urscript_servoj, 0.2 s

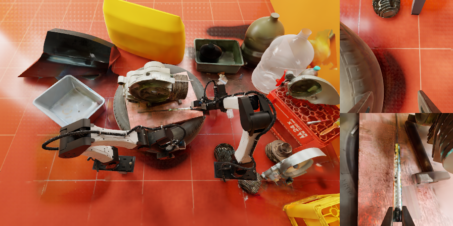R joints 14 111 53 -5 -53 -79, 332 -88 261, 7 84 -53, 94 12 31, 12. L joints -73 76 33 -14 7 10, 71 14 273, 4 -54 -84, -100 -9 1, 56. Camera -177 8 1176, 46 3 -89, 7 -100 0
servoj([0.2453, 1.9401, 0.9335, -0.0915, -0.9316, -1.3833]) # right
rq_move(223) # right
servoj([-1.2689, 1.3276, 0.5675, -0.2453, 0.1170, 0.1741]) # left
rq_move(103) # left

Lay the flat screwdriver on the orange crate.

servoj([0.2324, 1.8735, 0.9151, -0.1522, -1.0069, -1.4330]) # right
rq_move(255) # right
rq_move(104) # left
